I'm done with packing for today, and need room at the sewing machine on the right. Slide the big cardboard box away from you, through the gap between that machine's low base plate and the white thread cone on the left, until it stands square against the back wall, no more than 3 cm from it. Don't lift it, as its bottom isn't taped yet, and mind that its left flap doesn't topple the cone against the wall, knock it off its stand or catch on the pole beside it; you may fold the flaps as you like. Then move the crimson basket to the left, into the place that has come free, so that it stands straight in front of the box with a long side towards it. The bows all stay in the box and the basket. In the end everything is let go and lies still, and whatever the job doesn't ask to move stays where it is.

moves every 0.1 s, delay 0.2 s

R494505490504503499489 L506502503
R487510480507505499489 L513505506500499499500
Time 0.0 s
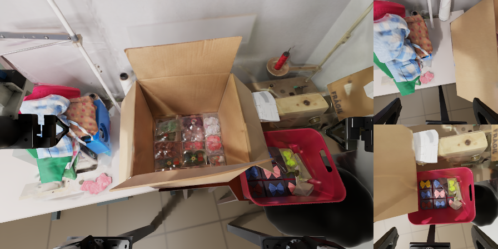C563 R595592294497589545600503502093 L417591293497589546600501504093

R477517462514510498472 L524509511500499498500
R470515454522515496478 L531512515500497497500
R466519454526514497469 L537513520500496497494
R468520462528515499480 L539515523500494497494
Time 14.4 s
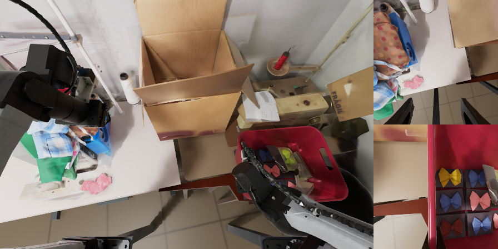C563 R556666286507584554599486509004 L435610311501594533600500496062

R504500501
hold
hold
hold
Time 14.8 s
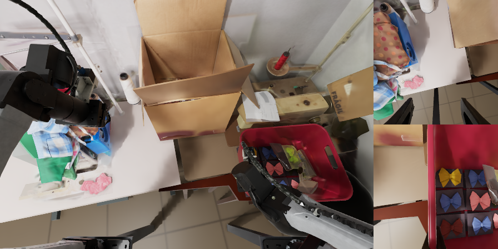C563 R557665287510582556598483507004 L435610311501594533600500496062

hold
hold
hold
hold
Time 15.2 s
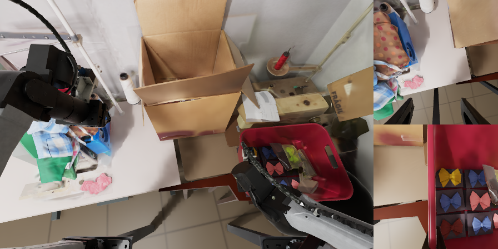C563 R557665287510582556598482508004 L435610311501595533600500496062

hold
R490500498
R481501497
R465501495
R453501495
R443501493500502500497
R440502491500504500497
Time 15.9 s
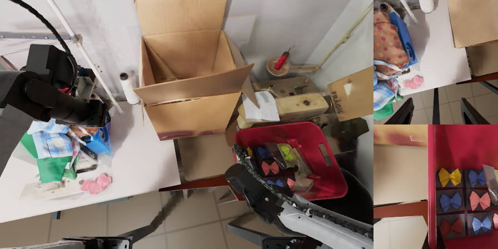C563 R549665286508582557598482511004 L435610311501595533600500496062

R441503489499505498497
R444505488498506497497
R447506486498506496497
R450508485498505494497
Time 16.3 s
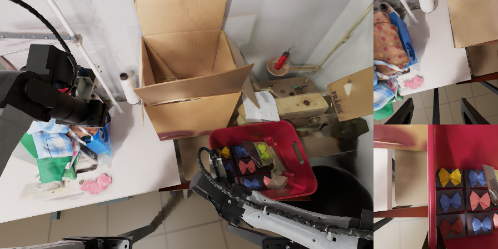C563 R524664284502581559598486515004 L435610311501595533600500496062

R451508486498505493497
R453509487497504492497
R454509493497504491497
R456509497497503490497
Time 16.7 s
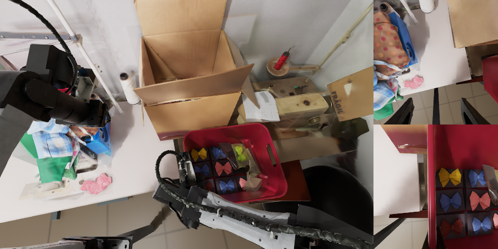C563 R499663282499581559598490515004 L435610311501595533600500496062

R461510502498502489497
R467511504498501488497
R481514502497501488497
R493516500497501487497
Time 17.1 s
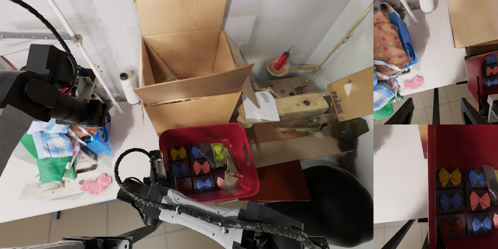C563 R476663284497580559599493514004 L435610311501595533600500496062

R507522496497501487497
R514526493496501487497
R518529492497501488497
R516530492497501489497
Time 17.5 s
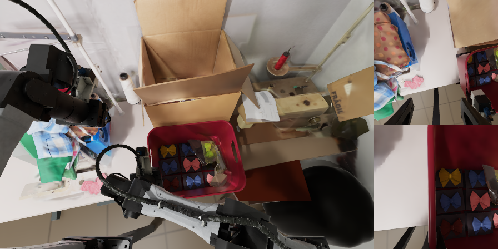C563 R467665287498580560599492515004 L435610311501595533600500496062

R514524493497501491497
R512520493497501493497
R511516492497501494497
R510515492497501494497
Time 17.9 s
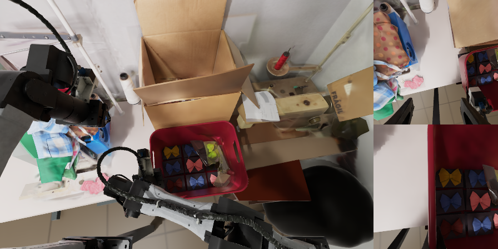C563 R469669286502580560598487515004 L435610311501595533600500496062

R511515492497501494497
R511515492497501494497
R510514493497501494497
R510513494497501495497
R508508496498502497497
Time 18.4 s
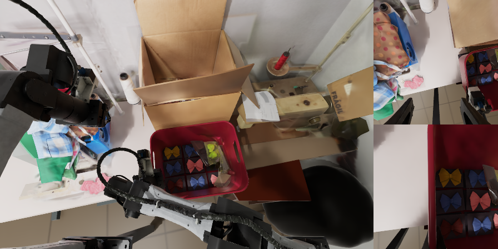C563 R469670286503581559598485515004 L435610311501595533600500496062

R504502497
R502500498
R502500498
hold
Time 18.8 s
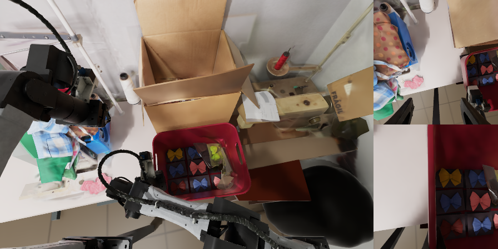C563 R471673285506581558597482514004 L435610311501595533600500496062

hold
hold
R501500499499500500540
R501500499499499500540
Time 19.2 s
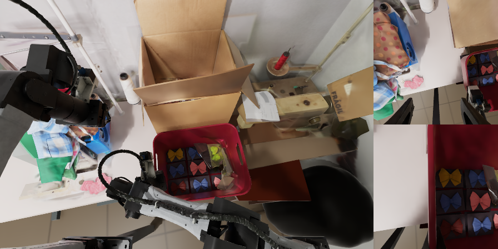C563 R471673285506581558597482514004 L435610311501595533600500496062

R498501498498499501529
R493502497497499504500
R491501497497500505500
R491501497497500505500
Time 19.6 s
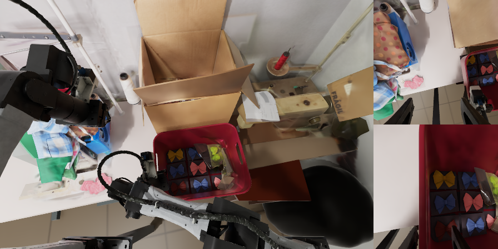C563 R474673285510579560596477513044 L435610311501595533600500496062

R492501497497500504500
R493500497497500504500
R492487495498500504500
R491473493499500503500
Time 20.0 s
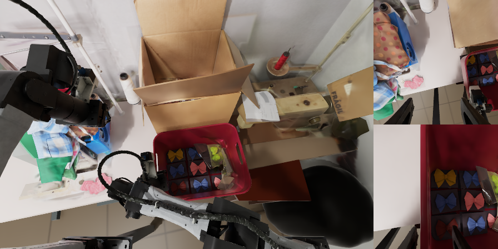C563 R473673285510581558597478514045 L435610311501595533600500496062

R491455489
R491441486
R508440484
R525446483
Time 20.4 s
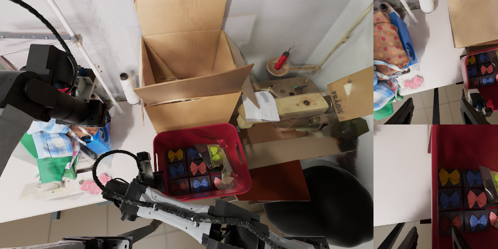C563 R470668283506582557597481516045 L435610311501595533600500496062

R543455484500502498500
R549464485500503498500
R541474488
R530481490
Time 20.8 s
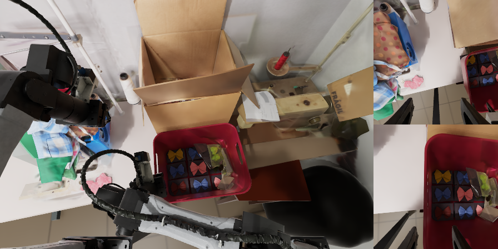C563 R476651278505582557597483516045 L435610311501595533600500496062

R517491494
R510498497
R506501499
R505501500
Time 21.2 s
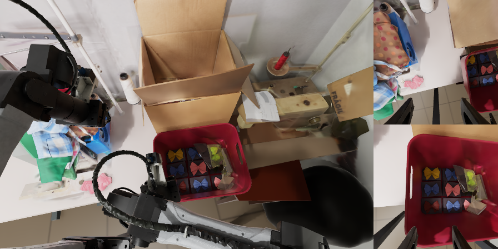C563 R484644275506582557597482515045 L435610311501595533600500496062

R505501500
R505500500
R504500500
R503499500
R502498500
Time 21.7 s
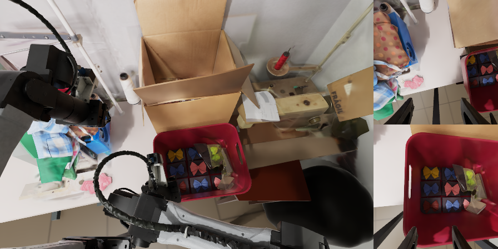C563 R485645274506582557597482515045 L435610311501595533600500496062

R501498501
R500497501
R500497501
R500497501
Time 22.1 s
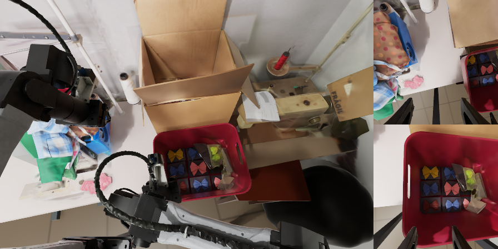C563 R485645274507582557597482514045 L435610311501595533600500496062

R500498501
hold
hold
hold
hold
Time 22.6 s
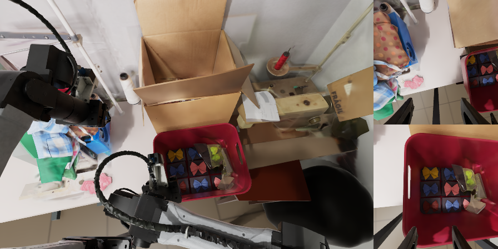C563 R485645275507582557597482514045 L435610311501595533600500496062

hold
hold
hold
hold
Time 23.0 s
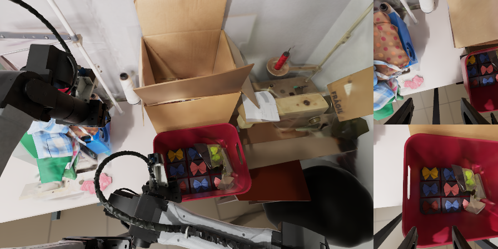C563 R485645275507581558597482514045 L435610311501595533600500496062

hold
hold
hold
hold
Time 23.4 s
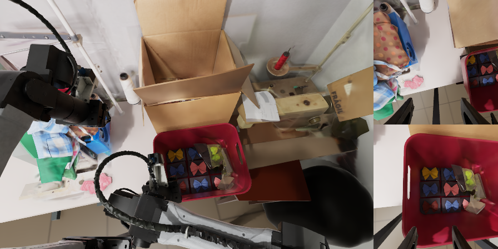C563 R485645275507581558597482514045 L435610311501595533600500496062

hold
hold
hold
hold
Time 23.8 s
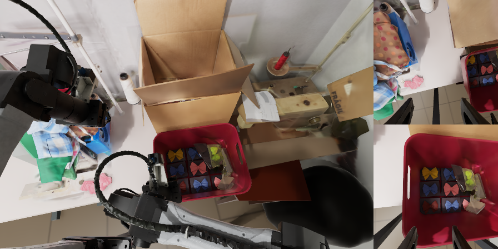C563 R485645275507581558597482514045 L435610311501595533600500496062

done
